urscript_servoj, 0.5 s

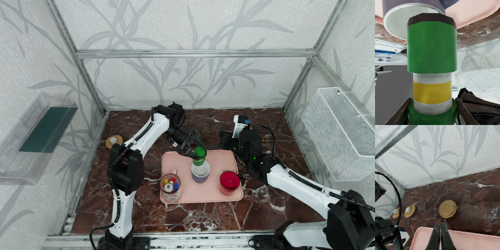R joints 32 77 49 12 8 33, 381 -91 242, 87 40 -31, 21 -84 -49, 0. L joints -24 120 112 -80 56 -82, 308 3 202, -37 -75 -55, 85 -51 14, 54. Camera -116 57 889, 64 -1 -77, -1 -100 0
servoj([0.5603, 1.3471, 0.8515, 0.2068, 0.1336, 0.5725]) # right
rq_move(255) # right
servoj([-0.4236, 2.1014, 1.9564, -1.3969, 0.9765, -1.4240]) # left
rq_move(112) # left

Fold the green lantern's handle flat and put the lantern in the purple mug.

servoj([0.5525, 1.3689, 0.8730, 0.1672, 0.0925, 0.5321]) # right
servoj([-0.4272, 2.1253, 1.9009, -1.4076, 1.0884, -1.4745]) # left
rq_move(220) # left
